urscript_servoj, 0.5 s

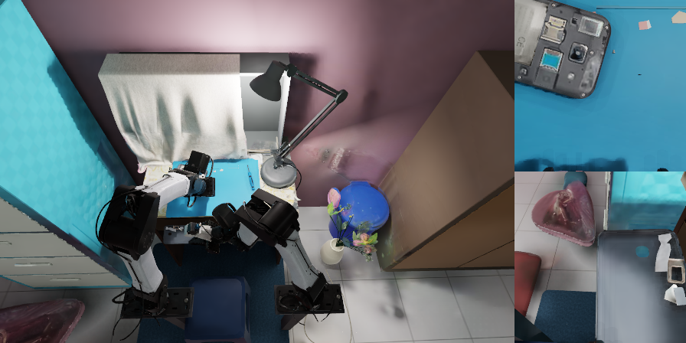R joints 49 122 38 47 -38 -25, 195 148 -6, -4 88 -47, 100 5 0, 1. L joints -19 102 58 -23 -5 -18, 378 119 45, 42 -4 -91, -1 -100 4, 62. Camera -168 -46 977, 55 -3 -83, -3 -100 2
servoj([0.8495, 2.1273, 0.6640, 0.8197, -0.6617, -0.4351]) # right
rq_move(251) # right
servoj([-0.3279, 1.7717, 1.0209, -0.3936, -0.0940, -0.3132]) # left
rq_move(87) # left

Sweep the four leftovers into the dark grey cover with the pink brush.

servoj([0.8486, 2.1321, 0.6636, 0.8096, -0.6686, -0.4371]) # right
rq_move(255) # right
servoj([-0.3347, 1.8009, 1.0368, -0.4039, -0.1187, -0.3190]) # left
rq_move(196) # left
